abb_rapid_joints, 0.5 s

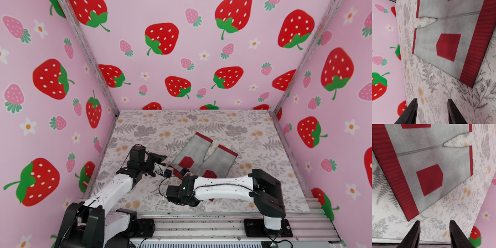R joints 79 111 82 -79 37 42, 160 -33 116, 54 -35 -76, 48 -62 62, 36. L joints -11 65 27 -4 28 96, 282 168 116, 55 -59 -60, -61 21 -77, 38. Camera -127 52 896, 64 0 -77, 0 -100 -1
T_ROB_R: MoveAbsJ [78.6,110.6,82.3,-78.5,37.3,42.4], vmax, fine, tool0;
T_ROB_R: g_MoveTo 36.3;
T_ROB_L: MoveAbsJ [-11.5,65.5,26.7,-3.9,27.6,96.3], vmax, fine, tool0;
T_ROB_L: g_MoveTo 37.8;

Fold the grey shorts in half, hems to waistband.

T_ROB_R: MoveAbsJ [51.8,115.2,95.0,-68.4,15.2,45.8], vmax, fine, tool0;
T_ROB_R: g_MoveTo 37.4;
T_ROB_L: MoveAbsJ [-18.6,84.5,51.0,-32.0,14.3,55.9], vmax, fine, tool0;
T_ROB_L: g_MoveTo 38.1;
